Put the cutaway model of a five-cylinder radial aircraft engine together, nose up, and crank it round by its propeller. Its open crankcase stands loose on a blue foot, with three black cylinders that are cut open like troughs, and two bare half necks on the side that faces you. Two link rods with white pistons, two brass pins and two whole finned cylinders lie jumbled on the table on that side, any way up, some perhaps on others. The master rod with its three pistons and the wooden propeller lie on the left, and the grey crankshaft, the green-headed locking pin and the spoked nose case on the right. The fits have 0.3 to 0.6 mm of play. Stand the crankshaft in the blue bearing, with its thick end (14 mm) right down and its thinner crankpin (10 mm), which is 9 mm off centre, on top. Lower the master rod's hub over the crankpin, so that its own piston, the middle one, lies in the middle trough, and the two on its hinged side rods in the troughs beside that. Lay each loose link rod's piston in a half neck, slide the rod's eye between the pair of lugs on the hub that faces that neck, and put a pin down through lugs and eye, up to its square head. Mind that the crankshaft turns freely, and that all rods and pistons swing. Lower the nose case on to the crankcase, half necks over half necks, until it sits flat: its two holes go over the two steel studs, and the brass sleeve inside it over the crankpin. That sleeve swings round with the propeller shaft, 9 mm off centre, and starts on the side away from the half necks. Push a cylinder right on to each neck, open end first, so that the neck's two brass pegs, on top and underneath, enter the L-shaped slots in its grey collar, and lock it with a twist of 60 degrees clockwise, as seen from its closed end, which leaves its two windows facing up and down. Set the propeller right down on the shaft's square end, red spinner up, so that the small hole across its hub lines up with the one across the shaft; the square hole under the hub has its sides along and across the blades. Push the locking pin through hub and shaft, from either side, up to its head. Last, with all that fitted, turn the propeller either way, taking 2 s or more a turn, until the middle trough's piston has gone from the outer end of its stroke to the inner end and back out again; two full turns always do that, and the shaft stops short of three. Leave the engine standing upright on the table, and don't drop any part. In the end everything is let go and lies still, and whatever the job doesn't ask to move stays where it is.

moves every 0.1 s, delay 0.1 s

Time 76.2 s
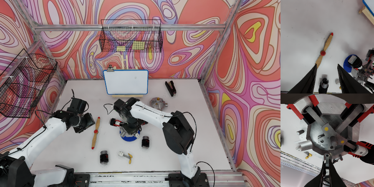C550 R492698338504600496576500565007 L427691347509593536585474546047

R500504501
R500503501
R500503501
R500503500
R500502500
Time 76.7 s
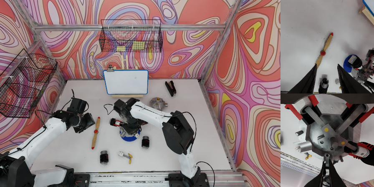C550 R492699338504600496576500565007 L427691347509593536585474546047

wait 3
R500500500
R500500501
hold
R499500501
R500499502501501500493
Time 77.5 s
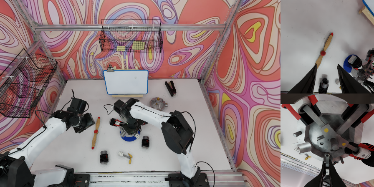C550 R492699338505600496576499565007 L427691347509593536585474546047

R500499503
R500499504
R499499504
R499499504
R499498504
R498497504
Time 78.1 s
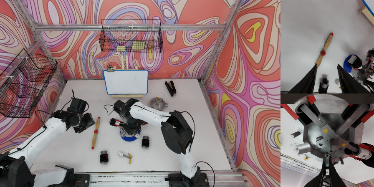C550 R492700338505600495576499564007 L427691347509593536585474546047

R498496505
R498497504
R499498503
R500499502
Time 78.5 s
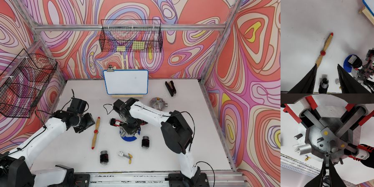C550 R491699339504600496576499564007 L427691347509593536585474546047

R500500502500501499493
hold
R501500501500502499493
R502500501
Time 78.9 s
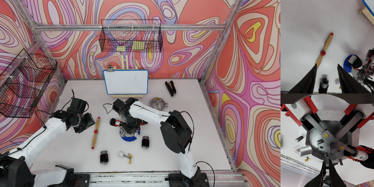C550 R491699340504600497577499564007 L427691347509593536585474546047

R501499501500503499493
R501499502499504500493
R501500503499505500493
R500500504499507500493
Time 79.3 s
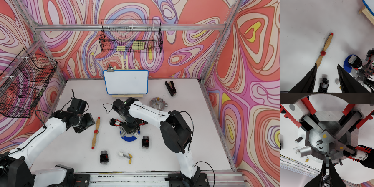C550 R491699340504600497579498561007 L427691347509593536585474546047

R499500505500509500493
R498500505500508500493
R499500504500508500493
R499500504500506501493
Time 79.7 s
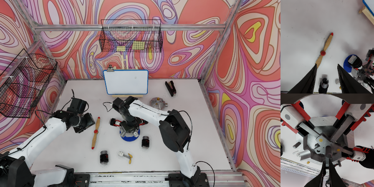C550 R490699342504600497583498555007 L427691347509593536585474546047

R499500504501504501493
R499500503
R499500502
R499500502
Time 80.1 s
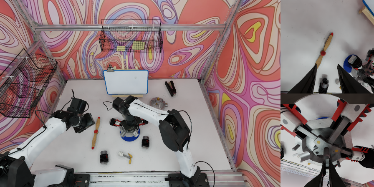C550 R490699342504600497584498554007 L427691347509593536585474546047

R498500502
R498500502
R499500502
R499500502
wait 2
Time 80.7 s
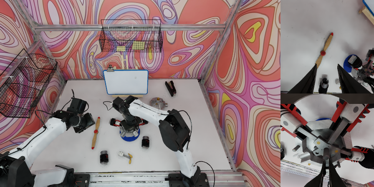C550 R490699343503600498585498553007 L427691347509593536585474546047

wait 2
R500500500500500500515
R500500500500500500515
R500500500500500500513
hold
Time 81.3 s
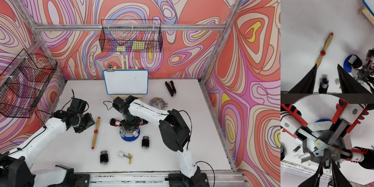C550 R489699343503600498585499553021 L427691347509593536585474546047

hold
hold
hold
R501499499
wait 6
R500495498
R499490498
R499478498500498500500
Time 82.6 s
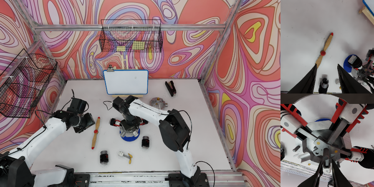C550 R490698343503600498585498553021 L427691347509593536585474546047

R499468497
R500472492500491498500
R503481486499484496500
R504492480498477494500
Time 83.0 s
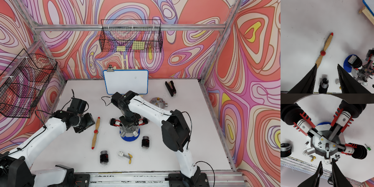C550 R488690344503600499583498556021 L427691347509593536585474546047

R503495478499473494500
R501495480500471495500
R502495481501470496500
R504495481501469495500
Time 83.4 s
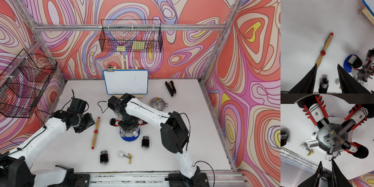C550 R488691338508600499566495575021 L427691347509593536585474546047

R504495480501469496500
R503495481501469496500
R503496481501469496500
R502498482501469496500
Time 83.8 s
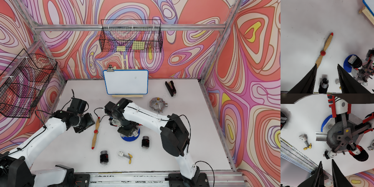C550 R488691332514599503539492592021 L427691347509593536585474546047

R502499482501469497500
R501501483502469497500
R500502484502469498500
R498504485502469499500
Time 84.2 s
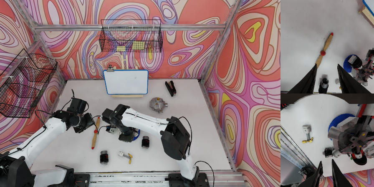C550 R489693326518598506511492599021 L427691347509593536585474546047

R497505485502469499500
R497506486502469499500
R496506486502469499500
R496506486501469499500
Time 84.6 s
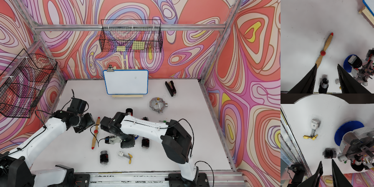C550 R489696321519598512482492598021 L427691347509593536585474546047

R496506485501469499500
R496506485501469499500
R497506484502469498500
R496506485502469498500
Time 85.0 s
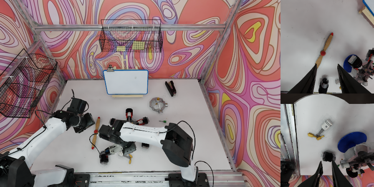C550 R489699317518597516458493590021 L427691347509593536585474546047

R496506485501469498500
R497506485501470499500
R497506485501470499500
R497506484501469499500
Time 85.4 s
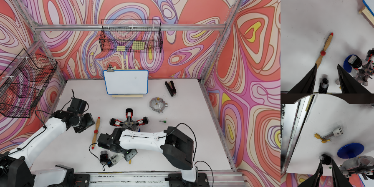C550 R488702312517596522431496573021 L427691347509593536585474546047

R496507484501469498500
R496507484501469498500
R497507485501470498500
R498504490500478499500
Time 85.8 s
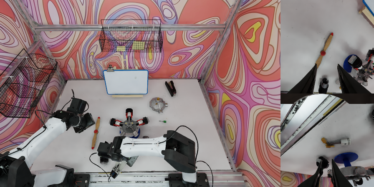C550 R488705308514596525415498553021 L427691347509593536585474546047

R498503491500479500500
R497502491501480500500
R499503489501480499500
R499501490500484500500
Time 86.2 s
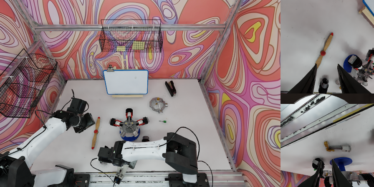C550 R487707305511595528407500536021 L427691347509593536585474546047

R500501492500486500500
R500501492500485500500
R500501490501484499500
R500502489500484499500
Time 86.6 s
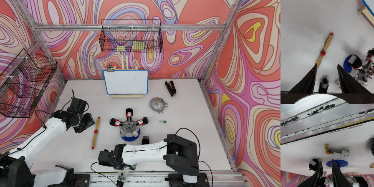C550 R487708304509595529403501526021 L427691347509593536585474546047

R501500492500488500500
R502499496500492500500
R502498497500495501500
R502498497500496501500
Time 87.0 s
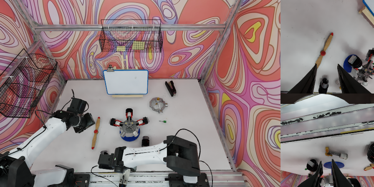C550 R486708302508595529402502518021 L427691347509593536585474546047

R502498497500496501500
R502498497500497501500
R502498497
R501499498
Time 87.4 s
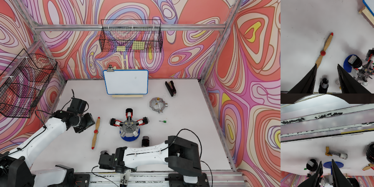C550 R487708302506595530401501516021 L427691347509593536585474546047

hold
hold
hold
hold
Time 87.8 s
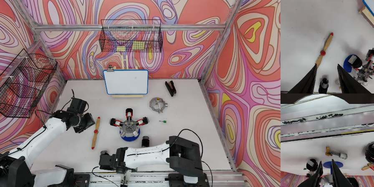C550 R487708302506595530401501515021 L427691347509593536585474546047

R500508500
R500515501501499500500
R500519501
R499515501
R497514501
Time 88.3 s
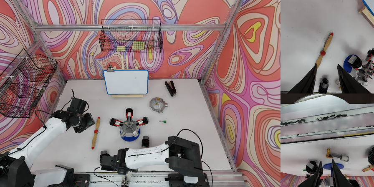C550 R487711302504595530401500514021 L427691347509593536585474546047

R498515501
R500517500
R501517500
R501516500
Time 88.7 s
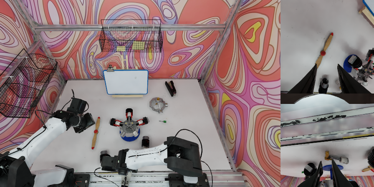C550 R487713302504595530401499514021 L427691347509593536585474546047

R500515500
R501515500
R501515500
R502513500
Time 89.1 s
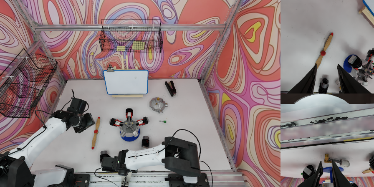C550 R486715302503595530401499514021 L427691347509593536585474546047

R502510500
R502509500
R502509500
R502509500
